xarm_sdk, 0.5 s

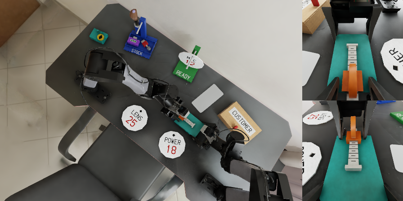R 165 -147 18, 1 89 -45, 100 -2 0, 82. L 165 -41 35, -2 -84 -53, -100 2 0, 49. Camera -6 7 952, 15 12 -98, 63 -78 0
right.set_servo_cartesian([165.0, -147.5, 17.5, -179.4, -63.4, 88.4])
right.set_gripper_position(760)
left.set_servo_cartesian([165.1, -40.5, 34.8, 179.6, -57.7, -90.7])
left.set_gripper_position(451)

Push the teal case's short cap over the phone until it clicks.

right.set_servo_cartesian([165.1, -147.6, 17.5, -179.7, -63.4, 88.7])
right.set_gripper_position(604)
left.set_servo_cartesian([178.8, 18.9, 71.8, 177.6, -53.7, -82.6])
left.set_gripper_position(511)
